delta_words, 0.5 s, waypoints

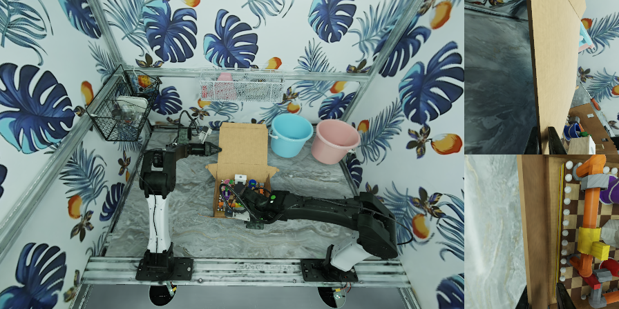R 90 770 315, -22 94 26, 6 -25 97, 24. L -45 732 646, 91 32 25, 40 -75 -53, 10. Camera 854, 2 76 64, 100 -3 0

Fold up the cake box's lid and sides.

R left 4 up 11 away 23 tipnear 10 ccw 1 tipleft 1 close 1 L right 1 up 38 near 50 tipaway 20 cw 3 tipleft 5 close 2
